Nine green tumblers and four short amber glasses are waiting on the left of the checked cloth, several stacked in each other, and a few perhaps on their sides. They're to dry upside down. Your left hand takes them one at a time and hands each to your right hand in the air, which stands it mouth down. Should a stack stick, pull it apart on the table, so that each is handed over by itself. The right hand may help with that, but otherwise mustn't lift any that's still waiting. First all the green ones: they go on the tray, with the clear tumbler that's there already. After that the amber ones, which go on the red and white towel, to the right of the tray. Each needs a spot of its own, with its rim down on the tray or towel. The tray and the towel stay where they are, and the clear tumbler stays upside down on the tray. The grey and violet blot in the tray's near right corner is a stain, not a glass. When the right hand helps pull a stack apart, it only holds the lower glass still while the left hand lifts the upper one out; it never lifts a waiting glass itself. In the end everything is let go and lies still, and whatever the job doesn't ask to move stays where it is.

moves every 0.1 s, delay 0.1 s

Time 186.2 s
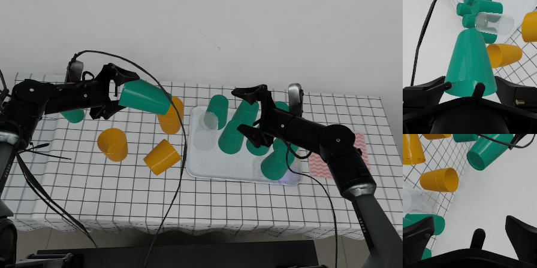C563 R530637337430542557477410538099 L470641350570548552465587466080

R481499505494503515500 L534493491496500481490
R483502505494503513500 L530494492496500483490
R485505504494502511500 L527494492497500485490
R487507503494502509500 L523495493497500487490
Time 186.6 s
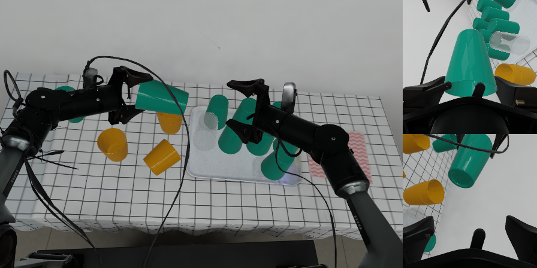C563 R525633338426533559492409541099 L479638347577538551481590462080

R488509503494502508500 L521496494497501488490
R489510503494502507500 L518497495498501490490
R492511502495501505500 L513499496498500492490
R492511502496501502500 L511501497498500494490
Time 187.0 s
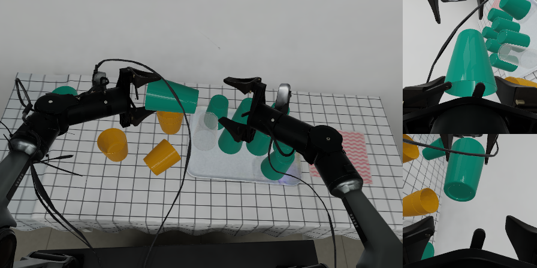C563 R522632339424527559501410543099 L485636345581531550490591460080

R491512501497500501500 L510501497498500494490
R489512501497500500500 L510501496498501495490
R489512502497500500500 L510501496498501495490
R489512502496500500500 L509501496498501495490
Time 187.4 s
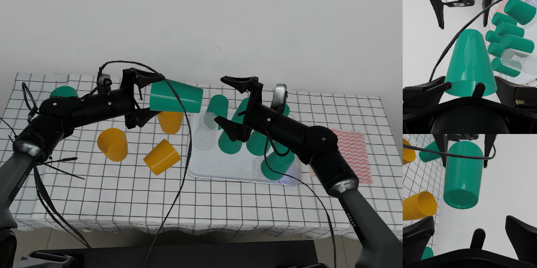C563 R520632339424527560503410544099 L487635345582528550494591459080

R491511502497500500500 L508501497498500495490
R493509502 L506502498498500496490
R496508502 L504503498
R497508502 L503503498
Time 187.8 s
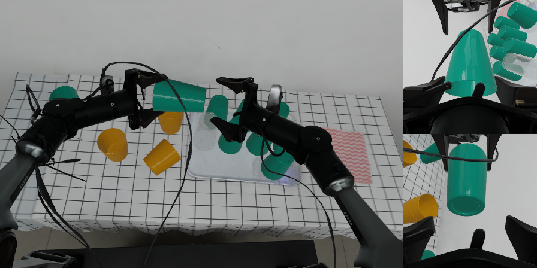C563 R518633339424527559503410544099 L489635344583526550497591458080

R497508502 L502504498
R497508502 L502504498
R497508502 L502504498
R498506501 L502503498
